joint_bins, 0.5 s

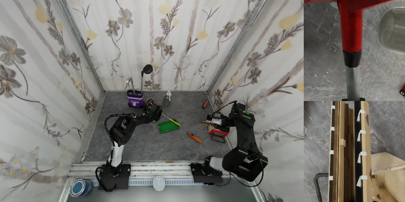R joints -29 74 68 -68 -11 -96, 247 -399 178, 29 6 -95, 90 -36 25, 29. L joints -37 117 72 2 2 -89, 421 -14 67, 56 -45 -69, 52 -45 72, 10. Camera -112 73 897, 63 -2 -78, -1 -100 1

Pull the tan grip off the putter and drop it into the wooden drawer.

137 163 176 122 172 116 0 139 127 141 84 146 119 0
